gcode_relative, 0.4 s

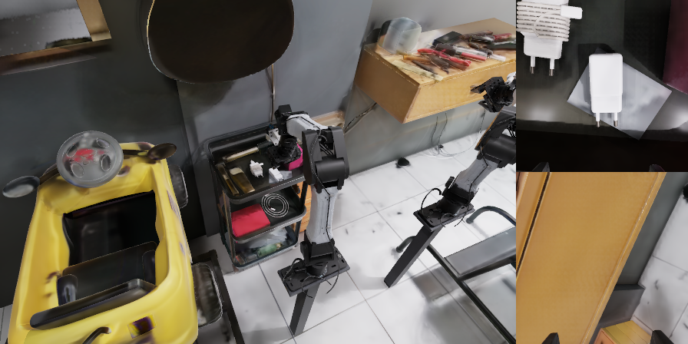R 230 -507 293, 77 -23 -59, -63 -38 -68, 55. L 371 205 107, 24 2 -97, 6 -100 0, 57. Camera -314 601 912, 62 -28 -73, -41 -91 0

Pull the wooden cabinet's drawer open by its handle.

T1 G91 G1 X3.8 Y-44.3 Z-4.3 A5.3 B-3.6 C-8.1 S55.0
T2 G91 G1 X4.4 Y-3.7 Z-17.1 A0.0 B0.1 C0.1 S55.7
